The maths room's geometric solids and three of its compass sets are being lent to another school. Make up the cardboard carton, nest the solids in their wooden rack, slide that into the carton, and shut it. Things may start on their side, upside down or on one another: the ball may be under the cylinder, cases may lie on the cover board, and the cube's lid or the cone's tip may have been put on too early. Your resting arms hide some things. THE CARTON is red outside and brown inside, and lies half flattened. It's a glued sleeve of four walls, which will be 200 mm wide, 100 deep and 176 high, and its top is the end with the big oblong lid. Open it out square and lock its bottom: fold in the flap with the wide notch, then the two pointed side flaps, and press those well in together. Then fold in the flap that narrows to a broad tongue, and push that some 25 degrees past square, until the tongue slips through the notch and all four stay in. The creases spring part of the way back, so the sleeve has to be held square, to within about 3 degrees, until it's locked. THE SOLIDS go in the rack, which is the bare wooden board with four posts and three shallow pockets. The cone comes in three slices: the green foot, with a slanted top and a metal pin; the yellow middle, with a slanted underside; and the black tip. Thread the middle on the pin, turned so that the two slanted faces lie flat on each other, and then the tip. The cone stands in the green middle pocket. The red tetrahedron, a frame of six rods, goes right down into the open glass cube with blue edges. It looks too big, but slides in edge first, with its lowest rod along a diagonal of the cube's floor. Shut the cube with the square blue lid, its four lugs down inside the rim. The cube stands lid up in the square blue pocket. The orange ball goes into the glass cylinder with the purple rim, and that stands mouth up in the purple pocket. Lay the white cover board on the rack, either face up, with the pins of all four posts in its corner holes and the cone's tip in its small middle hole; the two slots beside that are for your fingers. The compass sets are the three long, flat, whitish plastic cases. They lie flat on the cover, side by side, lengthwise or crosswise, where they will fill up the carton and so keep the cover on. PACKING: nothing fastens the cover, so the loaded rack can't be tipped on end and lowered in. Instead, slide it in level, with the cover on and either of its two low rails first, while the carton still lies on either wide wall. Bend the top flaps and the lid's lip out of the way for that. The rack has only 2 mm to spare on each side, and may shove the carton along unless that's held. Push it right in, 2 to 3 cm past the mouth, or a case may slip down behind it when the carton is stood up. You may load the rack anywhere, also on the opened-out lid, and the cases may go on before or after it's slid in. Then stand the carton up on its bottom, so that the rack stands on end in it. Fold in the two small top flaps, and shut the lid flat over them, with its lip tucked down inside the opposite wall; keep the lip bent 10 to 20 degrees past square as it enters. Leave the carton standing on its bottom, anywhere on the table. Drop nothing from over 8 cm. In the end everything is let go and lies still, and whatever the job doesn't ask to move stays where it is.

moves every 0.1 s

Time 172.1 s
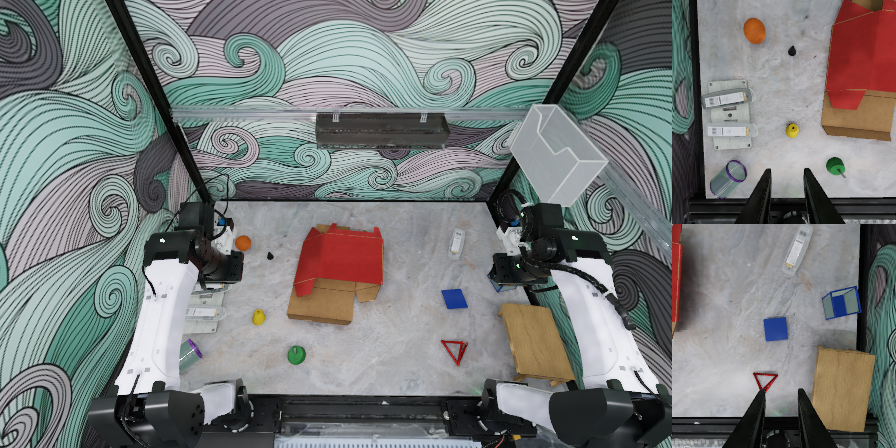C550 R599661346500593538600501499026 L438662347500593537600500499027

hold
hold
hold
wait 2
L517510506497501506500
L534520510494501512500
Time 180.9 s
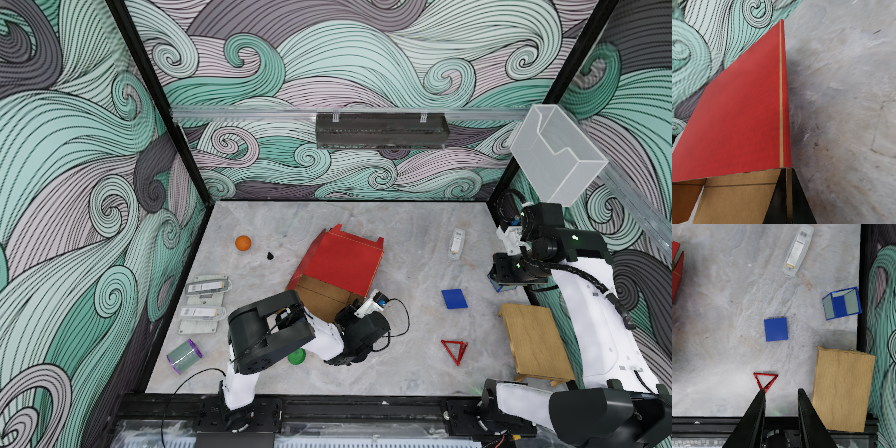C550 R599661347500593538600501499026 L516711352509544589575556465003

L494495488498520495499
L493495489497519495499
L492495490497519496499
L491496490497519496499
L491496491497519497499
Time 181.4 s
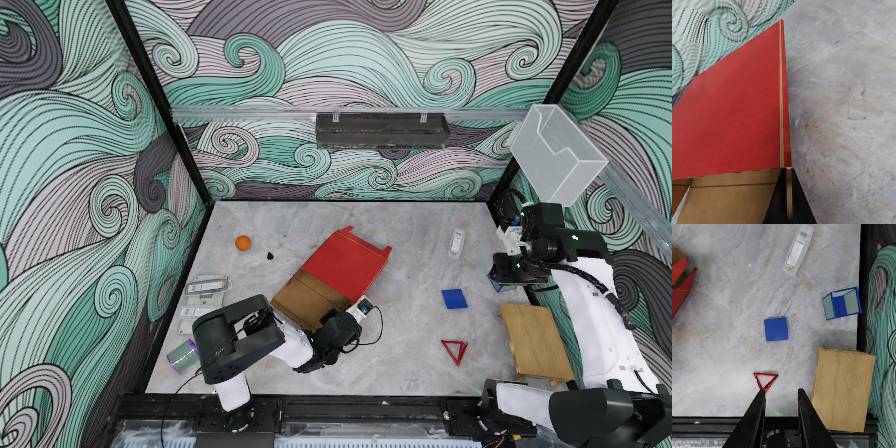C550 R599661347500593538600501499026 L510710347533548581570545445003

L491496492498519497499
L491496493497520497499
L490496493497520497499
R491506503499488502500 L491497493497521498499
R483512505498477505500 L492497493497521498499
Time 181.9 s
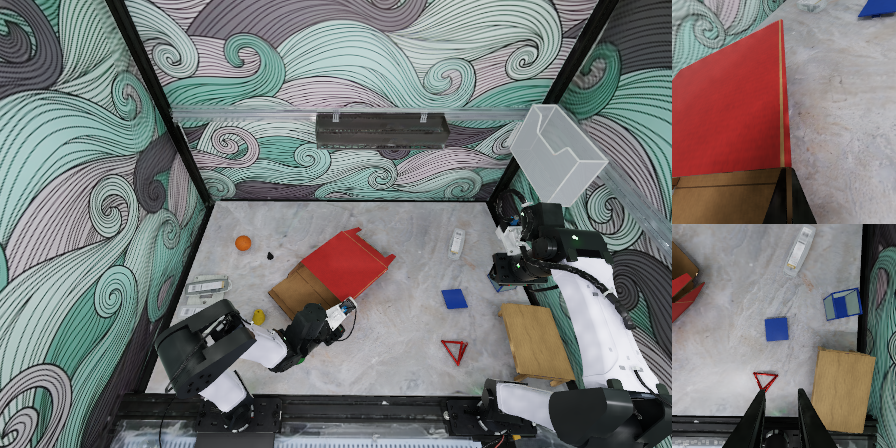C550 R598661347498593538600501503026 L504709345552550569561535429003

R473519508498465508500 L493497494497522498499
R466524509499457511500 L493497493496523498499
R460527508501453513500 L493498493496523499499
R457527507504451515500 L493500491495524500499
R456526506508450517500 L493502492495524500499
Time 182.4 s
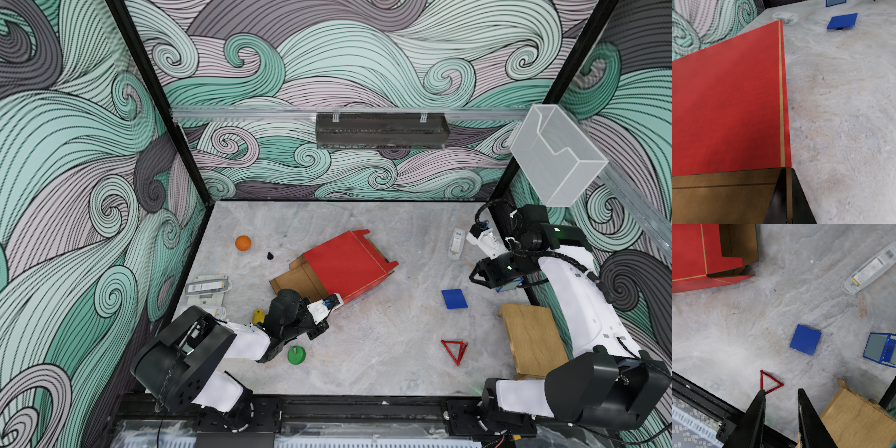C550 R588670350470591528586513549026 L498708345568551553547525415003

R456524506512451519500 L494501493494524500499
R456523505516452521500 L496498496495524499499
R456522504519454523500 L496499496494525499499
R456521503522456525473 L495502496493525500499
R456520503524459526473 L495504495492524501499
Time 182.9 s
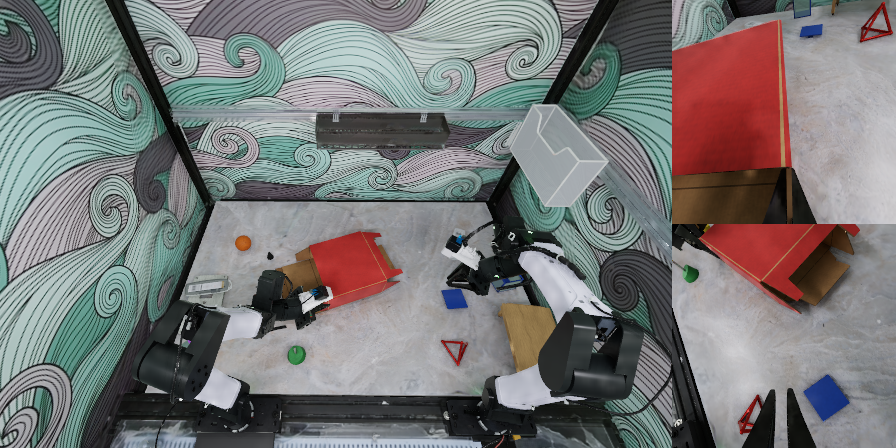C550 R574681353439577517545516588005 L495706348580551532527517405003

R460516502525465525491 L494505494491524501499
R464511501524470524500 L494506492490524501499
R474503499518480518500 L493507492489523501499
R481498497511487513500 L493507491489523501499
R487495494505493509500 L492506489488522501499
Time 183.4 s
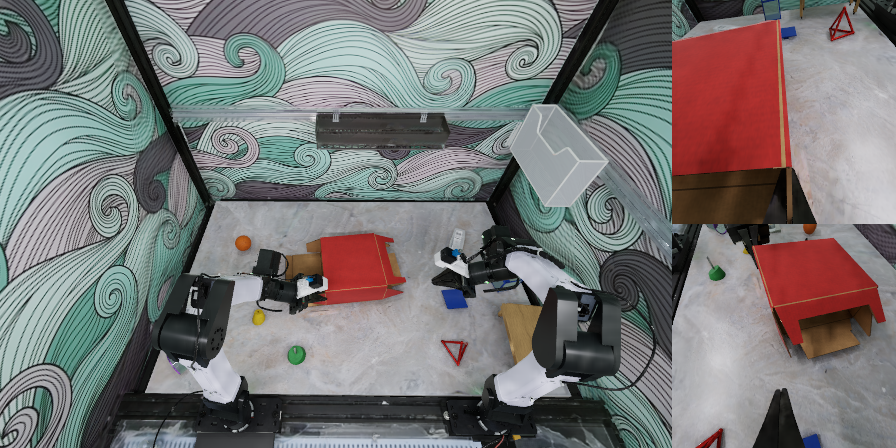C550 R567686355423562514518500598000 L493706352584553511506510401003

R489497492501495507500 L492505488487522501499
R491499491498497506500 L493505483488517501499
R491500491497497506500 L495505479490512501499
R493500491496498505500 L496504476491507501499
R495501493496499503500 L497504481492505502499
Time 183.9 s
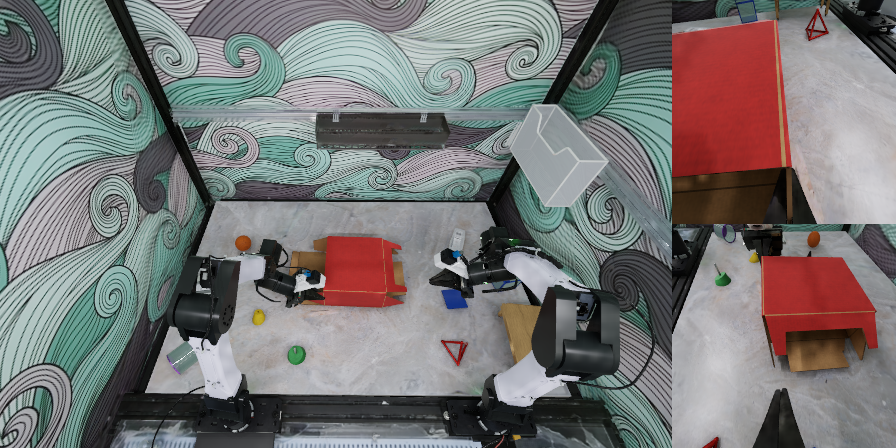C550 R565685355419557513514498599000 L491707353585553494489505401003

R497501494497500502500 L497503485493503502499
R499501496 L497503487493503502499
L498503489493502501499
L498503491494501501499
L498503493495500501499
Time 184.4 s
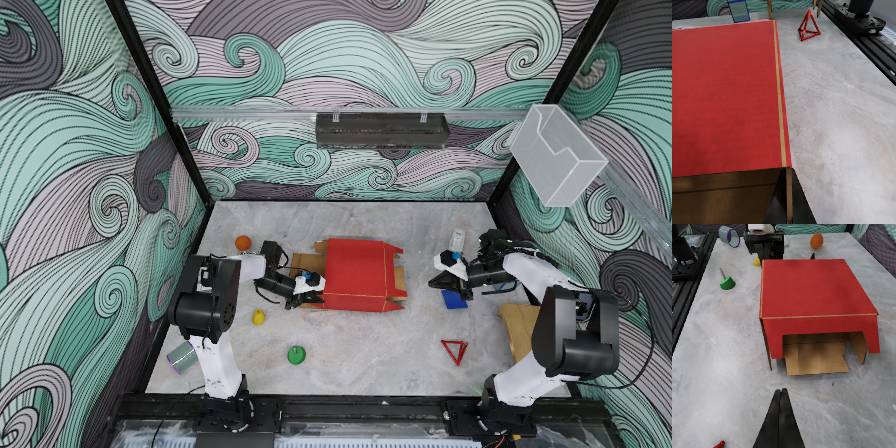C550 R564685353418556511514500599000 L491707351584553490486502401003

L498502495496500501499
L498502497497500501499
L499502499
hold
hold
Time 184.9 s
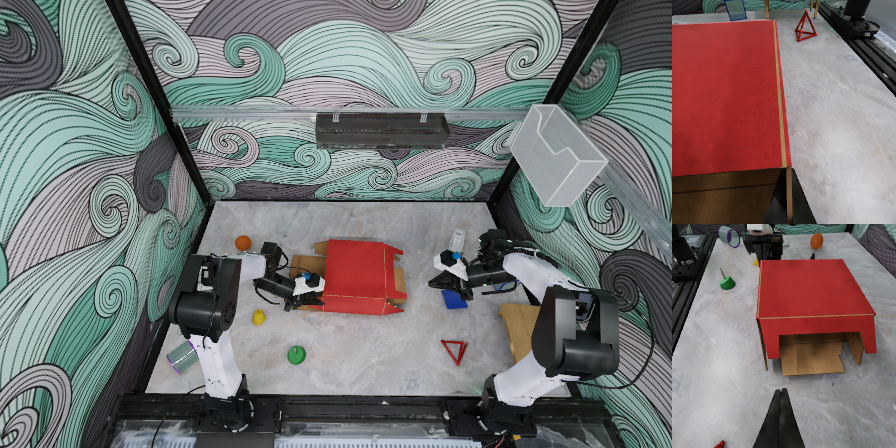C550 R564685353418556511514500599000 L491707349584553488486499401003

hold
R486507500500498499500
R472515499500497499500
R459524499501495499500
R455528502502496499500
R467530509504499499500
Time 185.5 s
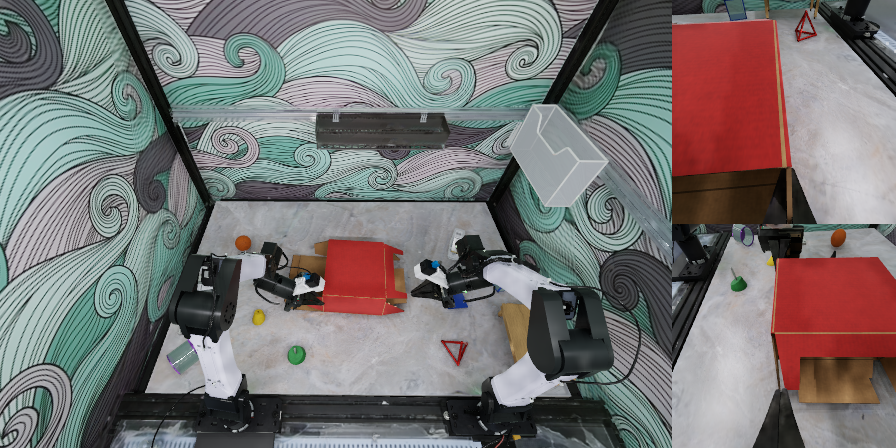C550 R551692349417556502505504600000 L491707349584553488486499401003

R479534513504501499500
R485537516504503499500
R484537515504503498500
R475531514505502498500
R469526514505502498500
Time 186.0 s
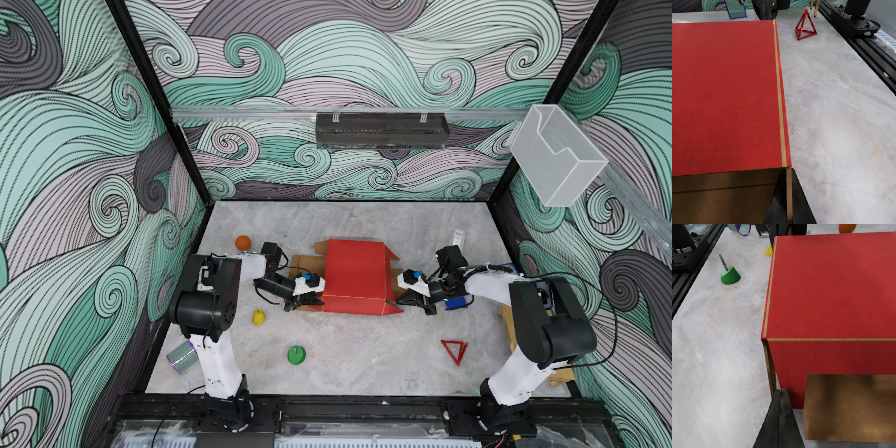C550 R543704350417556502505504600000 L491708349584553488486499401003

R467517515505502498500
R467509515504503499500
R491497512504503499500
R514487510504503499500
R527483499504503499500
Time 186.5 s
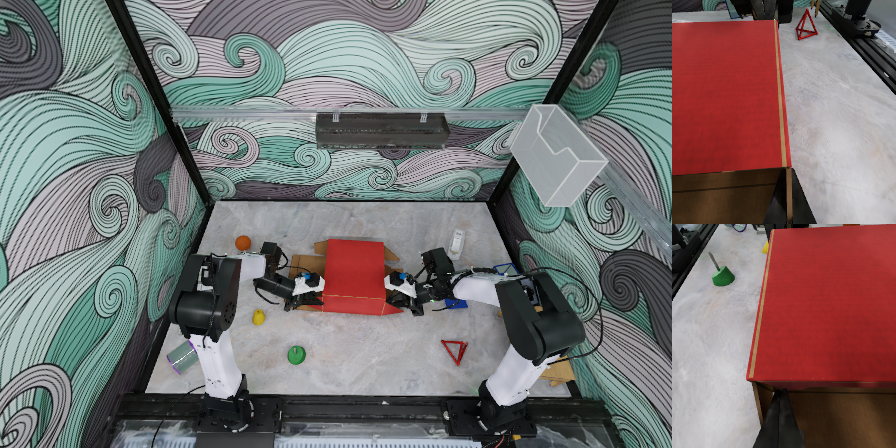C550 R538706350418557503507505600000 L490708349584553488486499401003

R531480488505501500500
R520487471505499500500
R512499458502497500500
R505517467
R501527484
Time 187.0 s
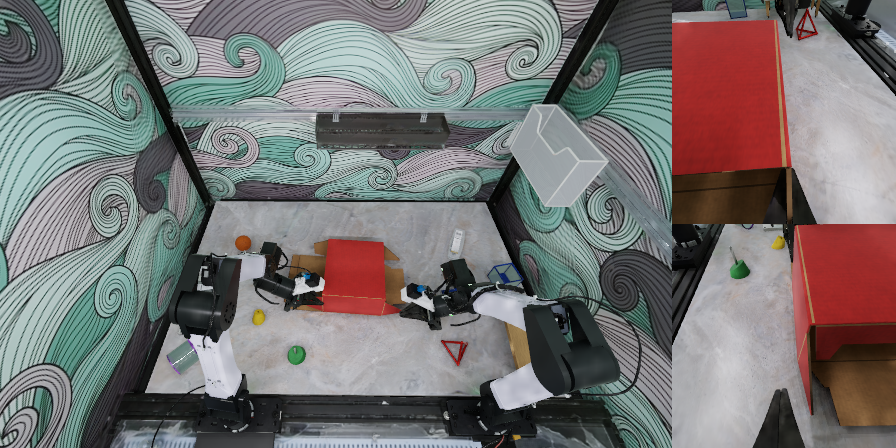C550 R546705339419558504509505600000 L490708349584553488486499401003

R499530505504498501500
R498528518505499501500
R497515532507499502500
R496503541508499502500
R490494548510499502500
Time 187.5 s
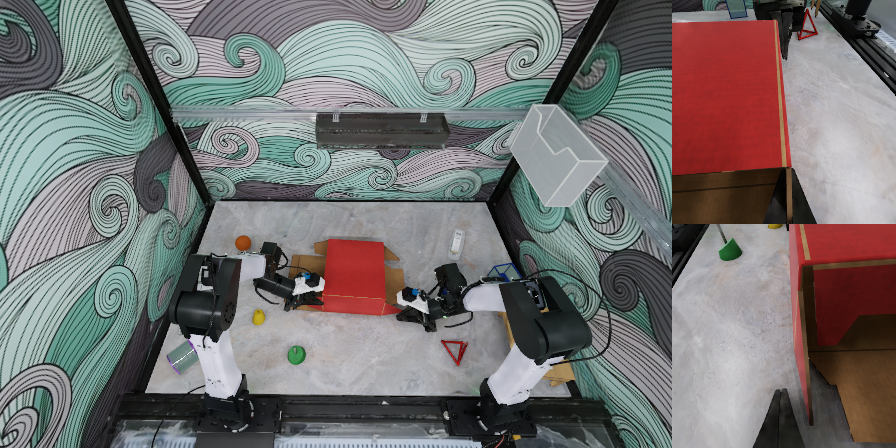C550 R545715344419558503508507599000 L490708349584553488486499401003

R485493546508499502500
R477496534506499502500
R470497529504499501500
R466497521504500501500
R466497517504501501500
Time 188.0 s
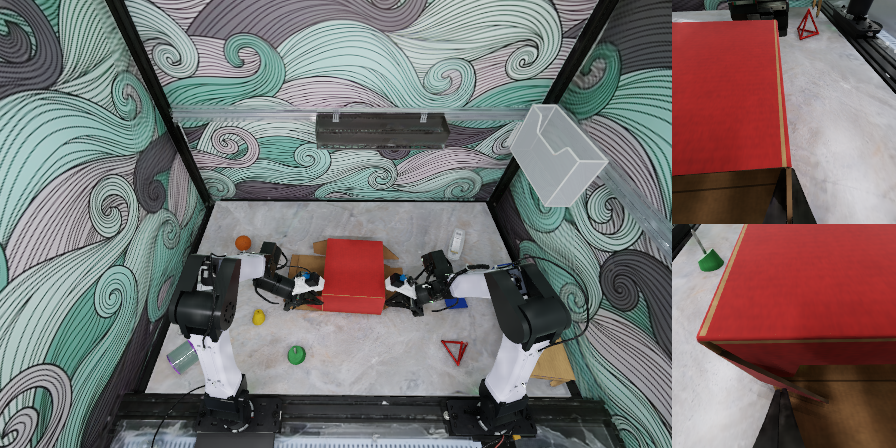C550 R538714353418558502506505600000 L490708350584553488487498401003

R490491516505501501500
R513484516505501501500
R531478520505501501500
R542473522505500501500
R529477514505498501500
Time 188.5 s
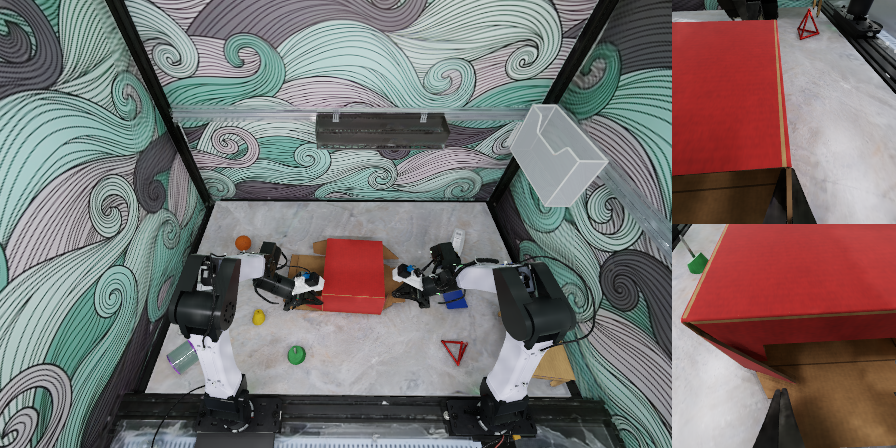C550 R546710360419558507511504599000 L490708350584553488487498401003

R512484504504496501500
R500492496502495501500
R496494497503496501500
R496493501504497501500
R496493503504497501500
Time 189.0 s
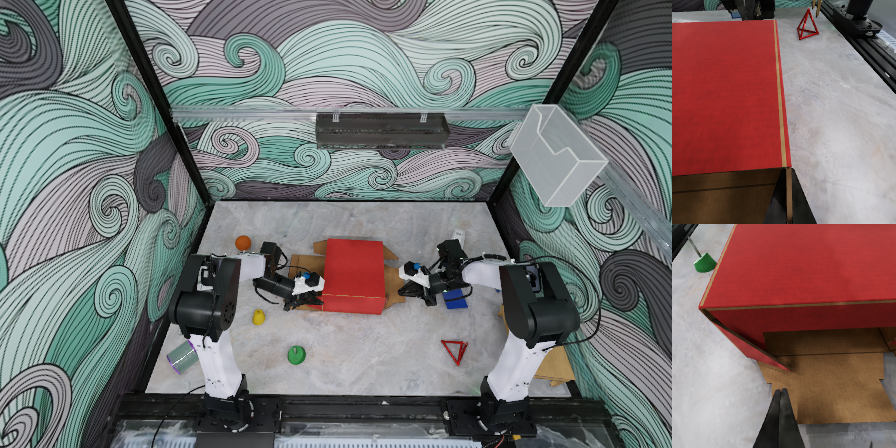C550 R548709359419558505509504600000 L490708350584553488487499401003

R497493504504498501500
R498493504503499501500
R499496503
R500498502
hold
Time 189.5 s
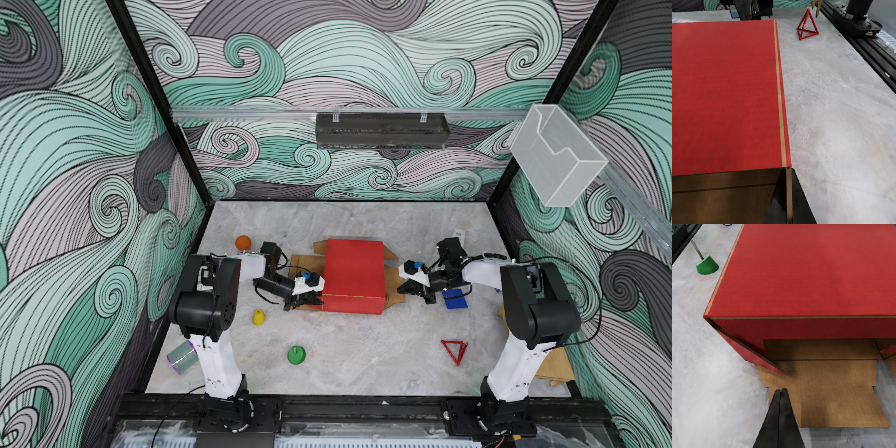C550 R547707360418557505507501600000 L490708350584553488487499401003

hold
R504495524
R507490547
R509489567
R512496566496501500500
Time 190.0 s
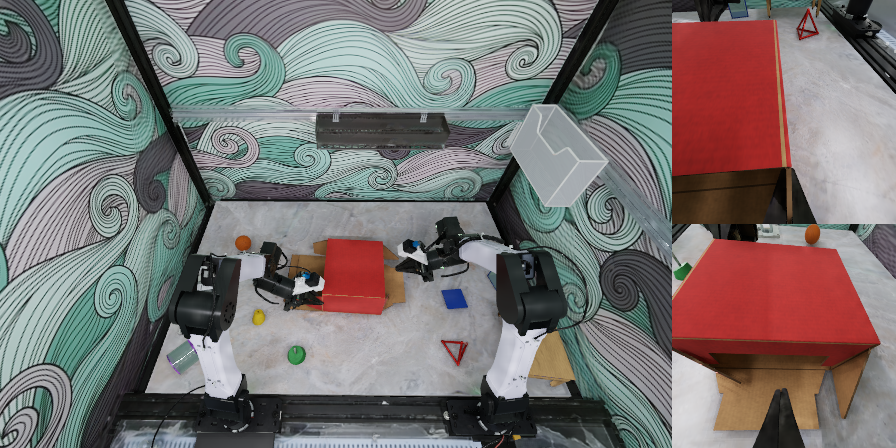C550 R547699378417556509507493600000 L490708350584553488487499401003

R511506553492501499500
R508511544491500499500
R505517537491500499500
R504520535491500499500
R504533523491501499500
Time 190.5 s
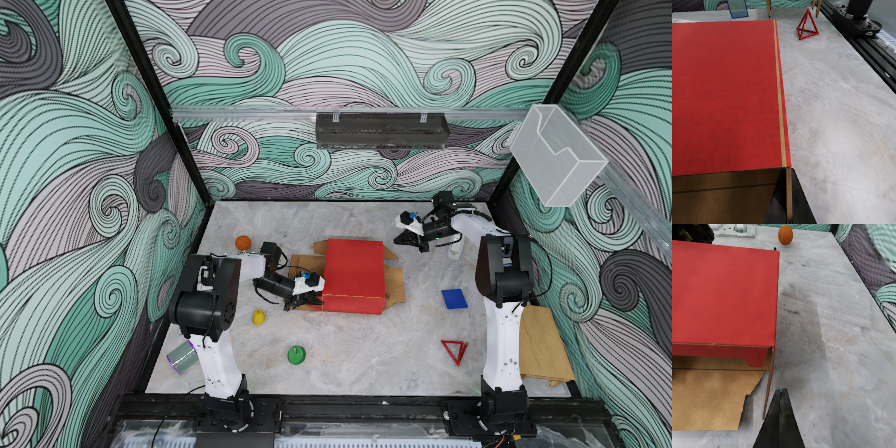C550 R548698399418556509506492600000 L490708350584553488487499401003

R505544512491501499500
R505552495491501499500
R505553489493501500500
R503540477495501500500
R501528469497501500500
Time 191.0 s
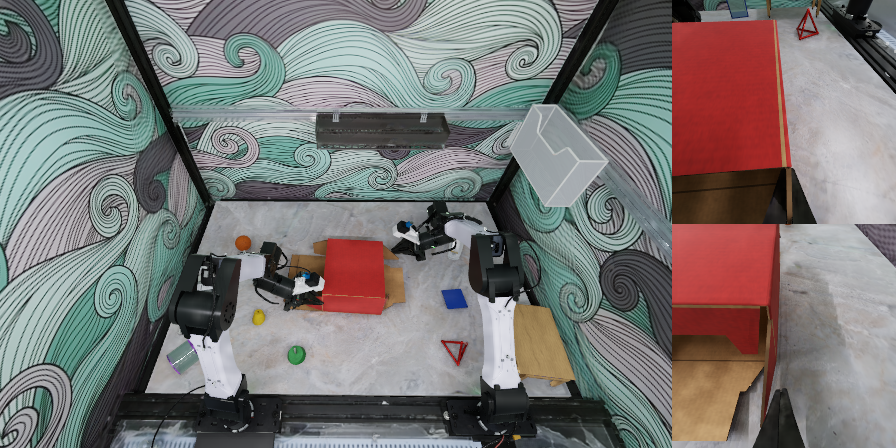C550 R548713397418557504506502600000 L490708350584553488487499401003

R493513468
R487496474503502500500
R476490484504502500500
R467495487
R466501495
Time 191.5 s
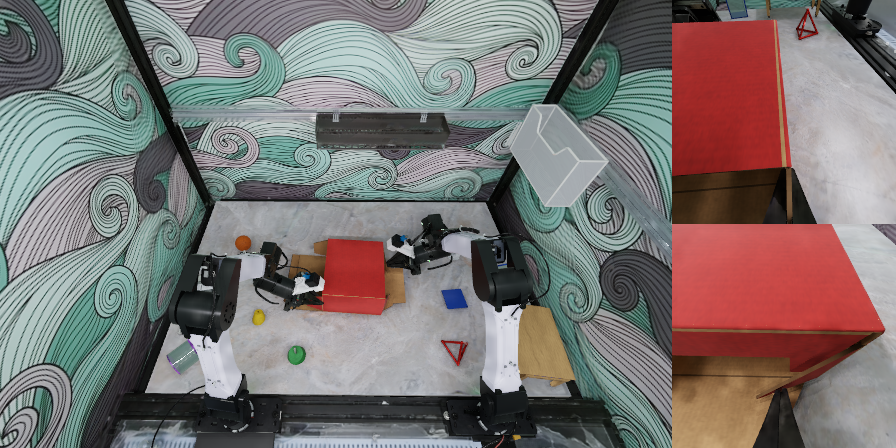C550 R541713387417556504505500600000 L490708350584553488487499401003

R469504501
R494500499499503499500
R518496494
R538492487
R548489482
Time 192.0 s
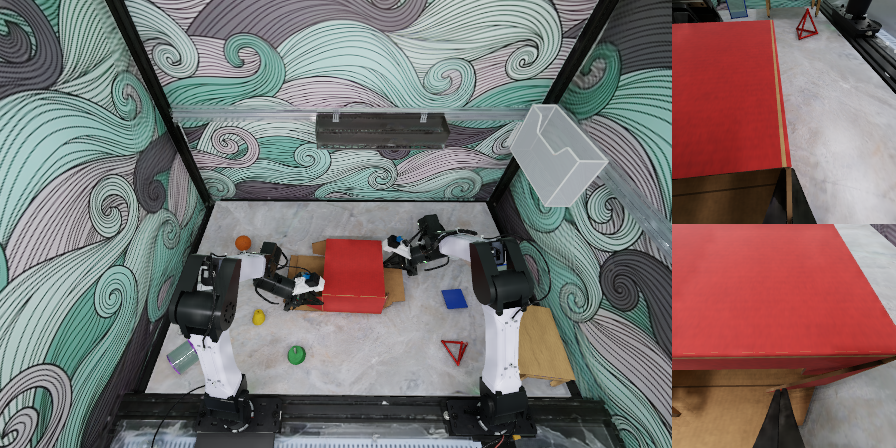C550 R542711385418556506507500600000 L490708350584553488487499401003

R548495467
R541503451
R533510439497498499500
R529511438498498499500
R522513450
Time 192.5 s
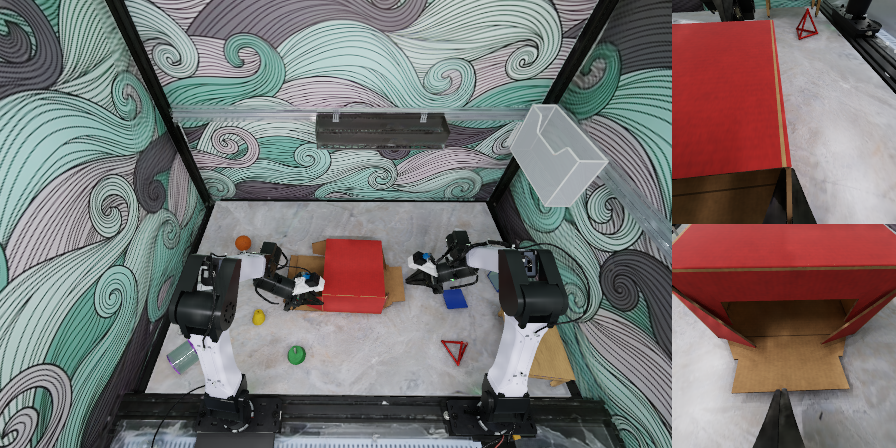C550 R556710370418557506508500600000 L490708350584553488487499401003

R518516460
R509523477
R502529488
R499522496
R500519497
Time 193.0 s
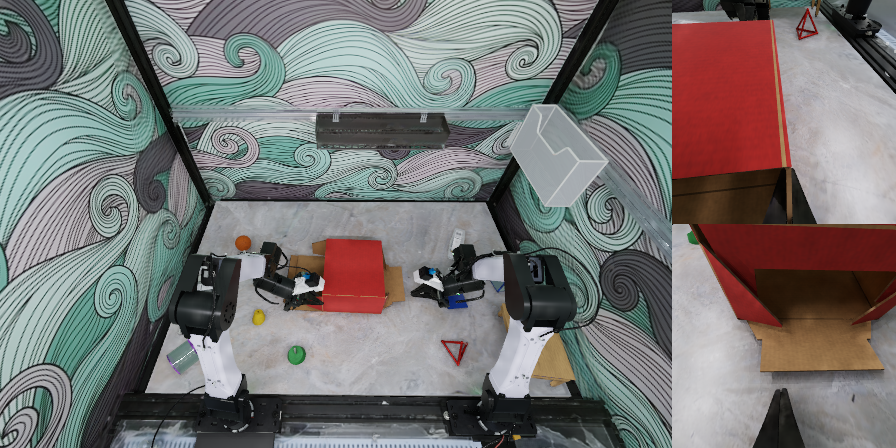C550 R559716362418557507507497600000 L490708350584553488487499401003

R501514495497501500500
R501512493496501500500
R501513492495501501500
R501513491494501501500
R501511492495500500500
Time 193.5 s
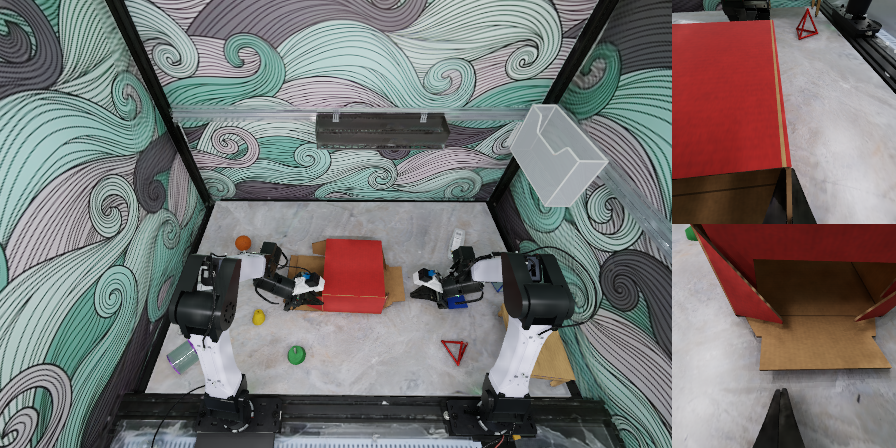C550 R559718361418557507507498600000 L490708350584553488487499401003

R501506495497500500500
R501502498
R501501498
R500501498
R500501498
hold
R494500500
R487500502499498500500
R482499505
R479498507500498500500
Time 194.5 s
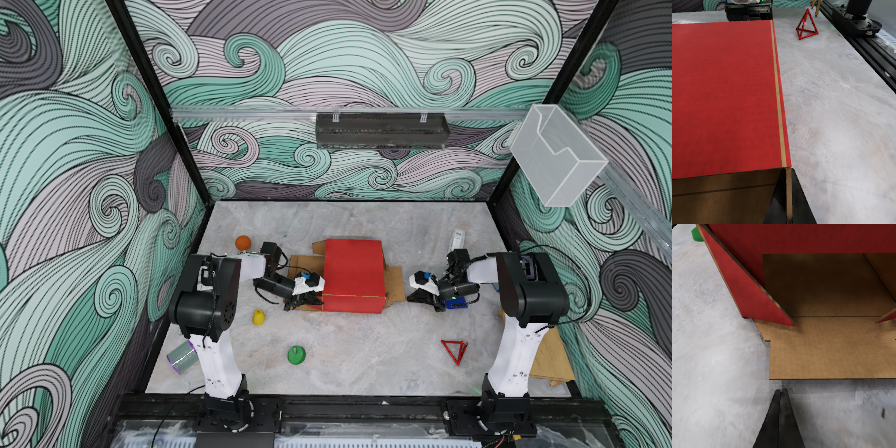C550 R557719359418557503505501600000 L490708350584553488487499401003

R483490511
R488483513
R486474513503501502500
R483467512504501503500
R476463511505501508500
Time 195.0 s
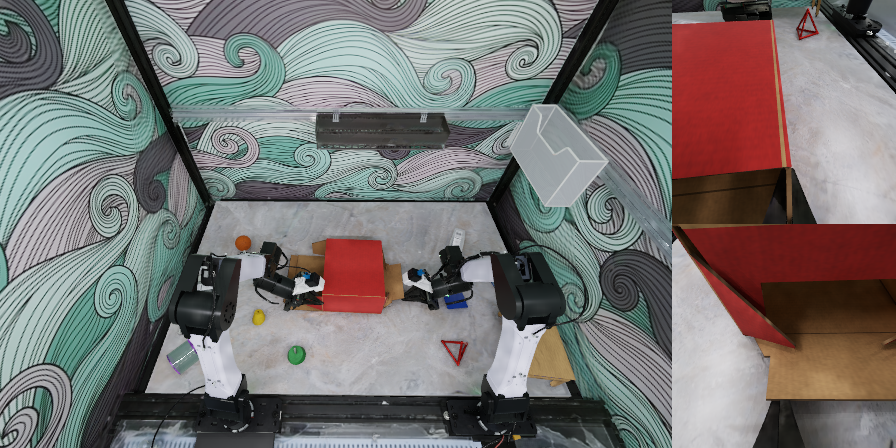C550 R551717359417556501504505600000 L490708350584553488487499401003

R470462512506501513500
R465470510505501516500
R460474506505500518500
R460476504506499517500
R463477505507499516500
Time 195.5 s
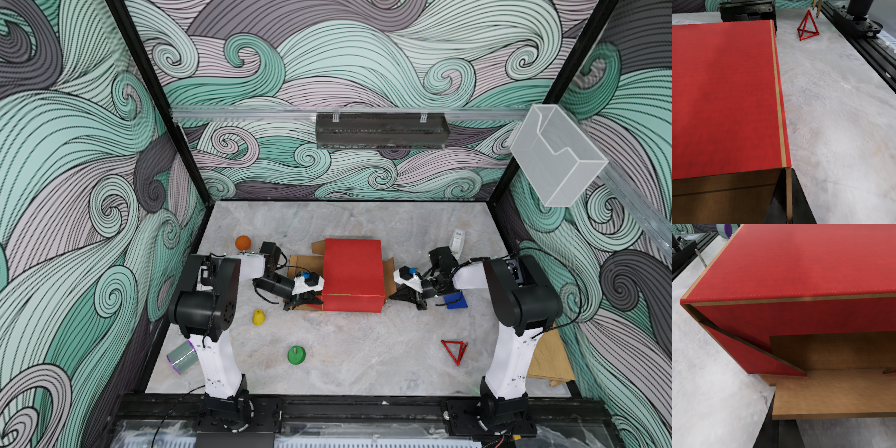C550 R541714359412547502506506600000 L490708350584553489487499401003

R469477507507499513500
R470476506507498511500
R471477505507497510500
R472480503507497508500
R472481503507497507500
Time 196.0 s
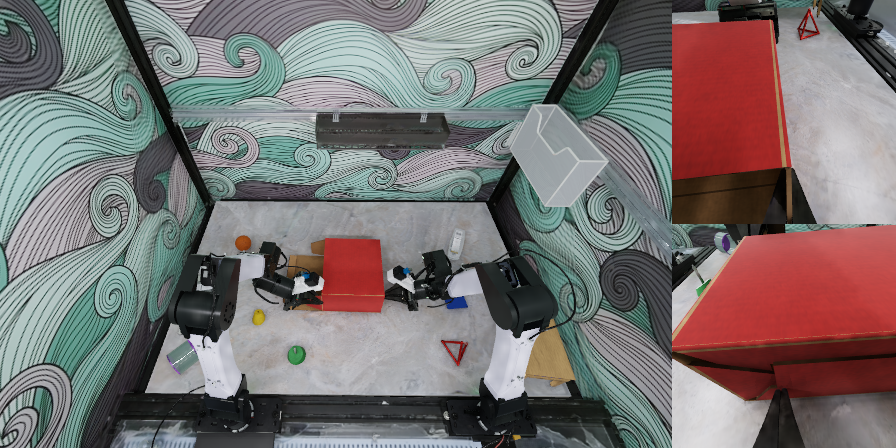C550 R535713359410543505508506599000 L490708350584553489487499401003

R471483502507496507500
R468483501507495507500 L502499498
R466484499508494506500 L503499498
R463484497507494506500 L505499498
R461485495507493506500 L506500498
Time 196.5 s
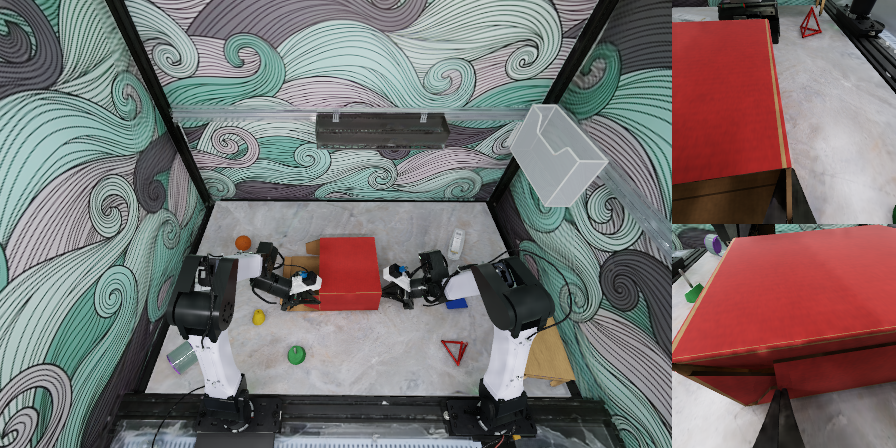C550 R532713361410542509512506599000 L488708350583554490489497401003

R464485494507492506500 L507500498502502499499
R468485493507492506500 L508500499503503499499
R471485492507491506500 L509500499503503499499
R473485492506491506500 L509499500503503499499
R474484492506492506500 L509499500503503499499
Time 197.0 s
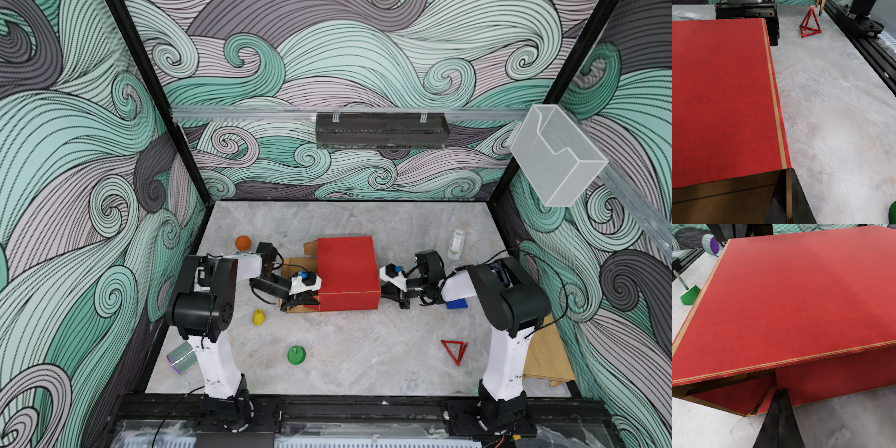C550 R530713361410542509512505599000 L488708350583554489490496401003

R474484492506492506500 L509500500503503499499
R474485492506491506500 L509499500503503499499
R474484492507491506500 L509500500503503499499
R471484492507491506500 L509500500503503498499
R468484492507491506500 L509499500503503498499
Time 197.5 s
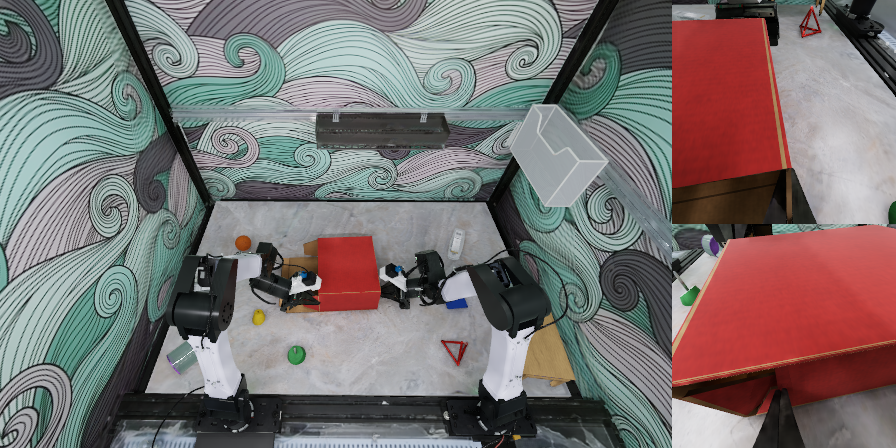C550 R530713361410542509513506599000 L488708350583554489490496401003

R465484492507491506500 L509499500503503499499
R464484493507491506500 L509500500503503499499
R470484495505493506500 L509500500503503498499
R476486497504494505500 L509499500503503498499
R483490499503496504500 L508499500503503498499
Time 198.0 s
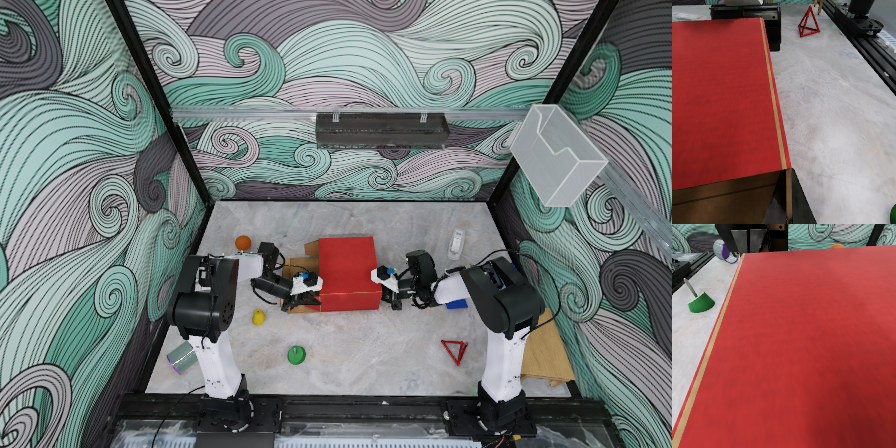C550 R523711359408540505507503600000 L489708349583555489488497401003

R488491501503497504500 L506499501502502498499
R489492502503498503500 L505499501
R490492502503498503500 L504499501
R491492502504498502500 L504499501
R492493503504498502500 L504499501
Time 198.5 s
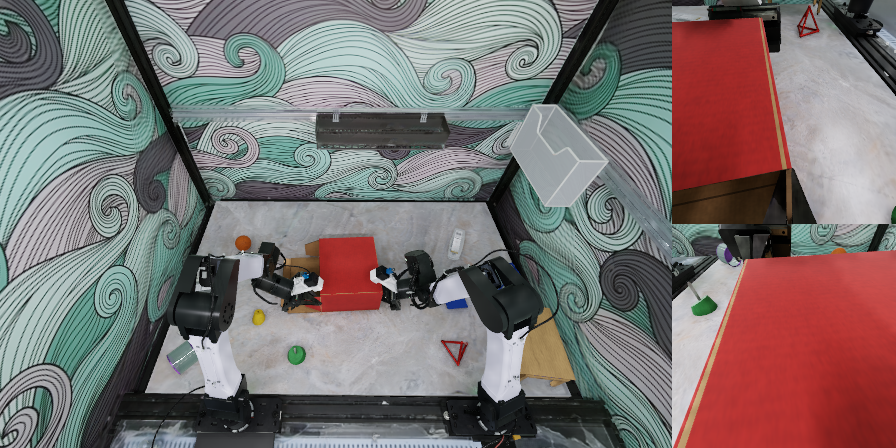C550 R522711359408539504506503600000 L489708349583555489488497401003

R493493503504499502500 L504499501
R493493503504499502500 L504499501
R503492505504499501500 L504499501
R514490506503499500500 L504499501
R524489507503499500500 L504499501
R532487507503499499500 L503499501
R536487508503500498500 L501499501
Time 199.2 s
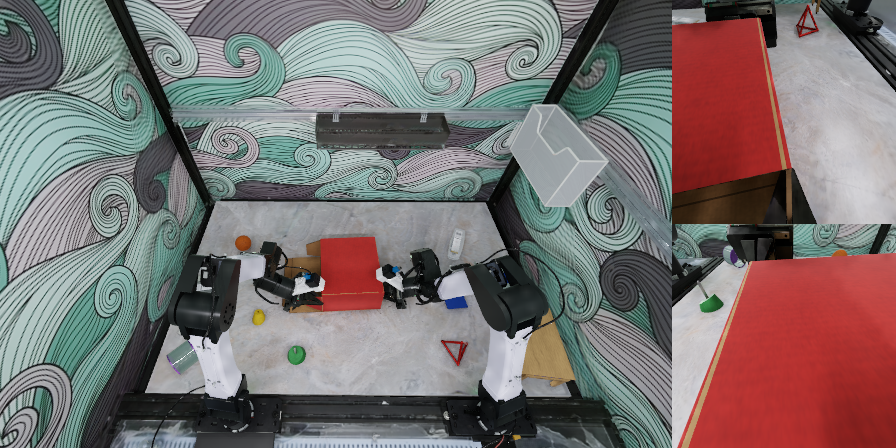C550 R528710359407538501503504600000 L490708350583555489487500401003

R538488508503501497500
R537487508504500496500
R536485507504500496500
R537474505505500493500
R538464503505500491500 L499501499
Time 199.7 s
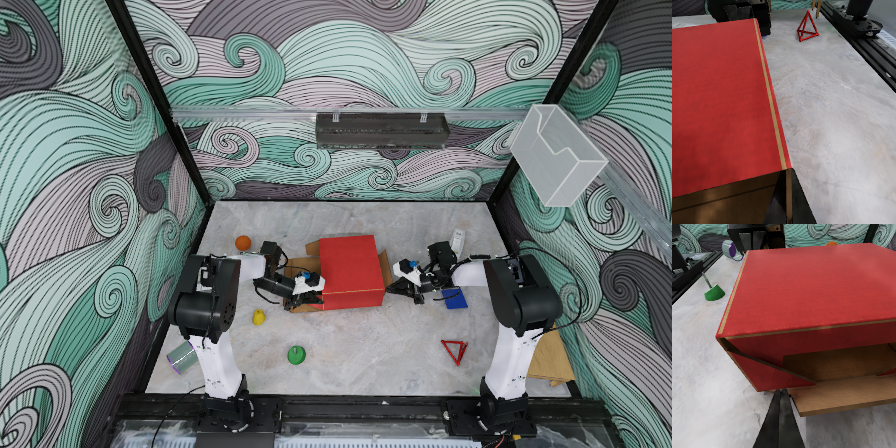C550 R540707362409541502504505600000 L491707350584553489487500401003

R538451501504499488500 L498502499
R539449497502499485500 L498502499
R536457492499499485500 L499501499
R534466486497500485500
R525482484496500488500
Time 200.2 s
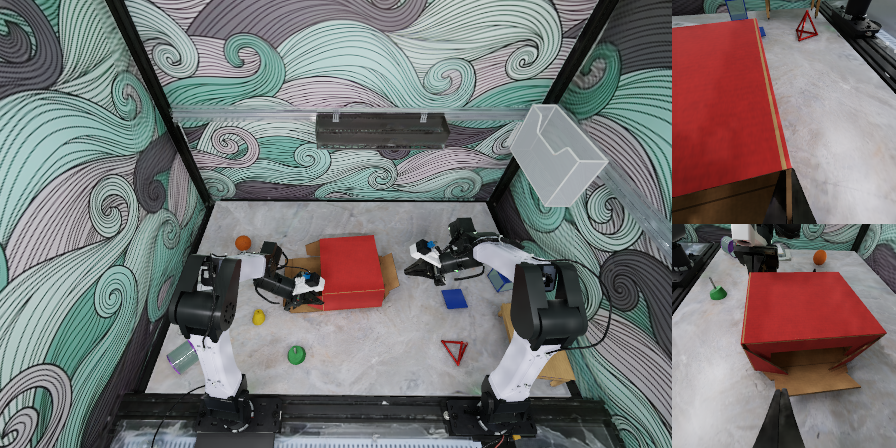C550 R551689365414551505504498600000 L491707350584553488486500401003

R517492485497500491500
R512496489498500493500
R510496494500501495500
R509495497501501496500
R509494499502501496500
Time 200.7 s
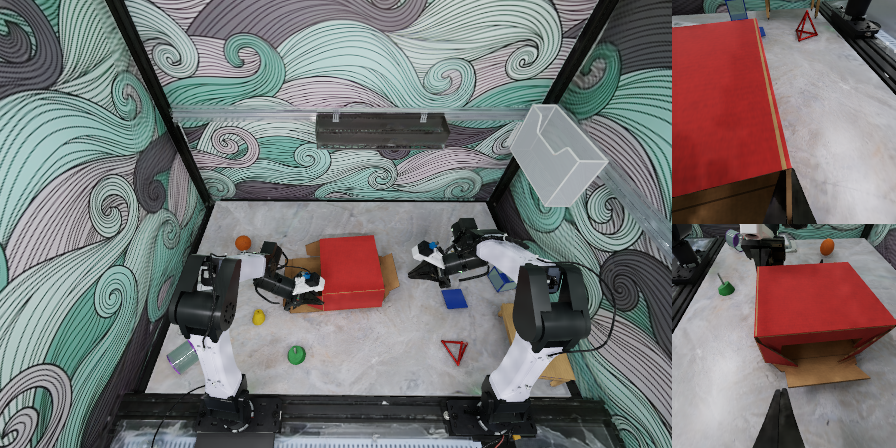C550 R553688362416555502503502600000 L491707350584553488486500401003

R508494499502501497500
R505495500502501498500
R503498501
hold
hold
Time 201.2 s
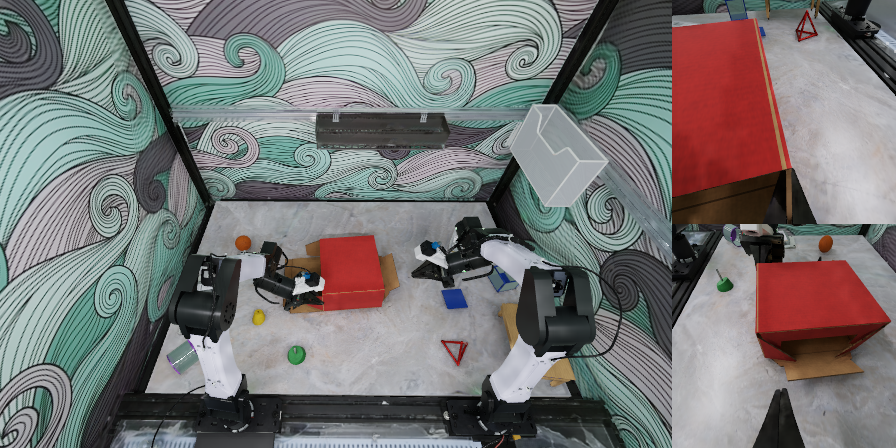C550 R555687362418557503504500600000 L491707350584553488486499401003

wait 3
R502513508500498501500
R504526515500495501500
R506541522499493502500
R506550521498492503500
R502547516498492504500
